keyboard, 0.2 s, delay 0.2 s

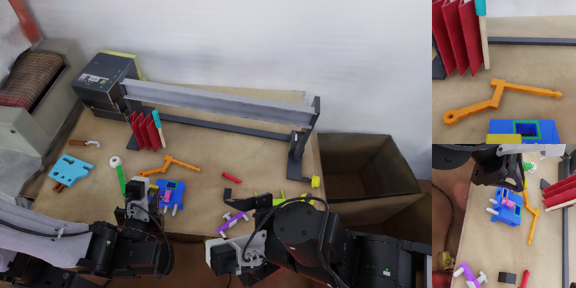R 28 486 159, -69 57 44, -1 -62 79, 92. L -153 591 278, 15 26 95, 99 0 -16, 21. Camera 673, 0 81 58, 100 0 0

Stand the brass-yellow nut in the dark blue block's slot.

L> a2 f8 j1 x13
